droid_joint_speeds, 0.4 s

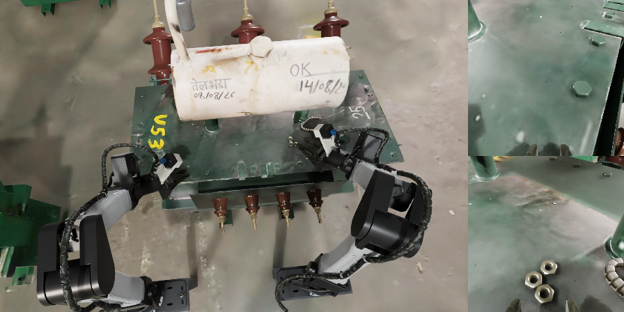R joints -28 109 50 3 -63 -46, 396 -272 24, 65 67 -37, 68 -72 -11, 32. L joints 4 100 42 -1 56 51, 342 118 14, 35 -80 -48, -90 -43 5, 16. Camera 58 -22 803, 38 -2 -92, -10 -100 -1

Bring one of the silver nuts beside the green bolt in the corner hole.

[0.00, 0.00, 0.00, 0.00, 0.00, 0.00, 0.66, 0.03, -0.01, 0.00, -0.03, 0.04, 0.06, 0.94]
